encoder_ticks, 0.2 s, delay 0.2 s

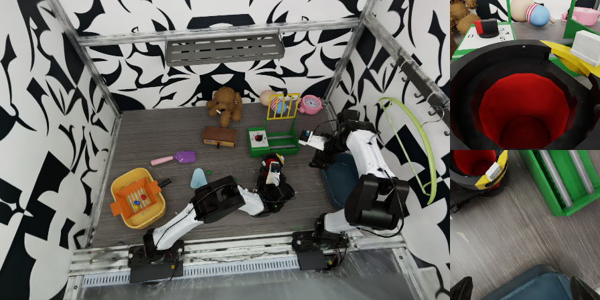R joints -15 79 66 -63 -19 -75, 283 -325 164, 29 24 -93, 86 -49 14, 86. L joints -76 141 81 29 -59 -27, 292 -170 36, 95 -18 -27, -19 -98 0, 64. Camera -181 50 940, 56 -3 -83, -8 -100 -2
1872,2949,2795,1333,1836,1198,86,1183,3650,2972,2376,1376,1744,64

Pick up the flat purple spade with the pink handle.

1872,2949,2795,1333,1836,1198,86,1183,3650,2972,2371,1376,1746,86
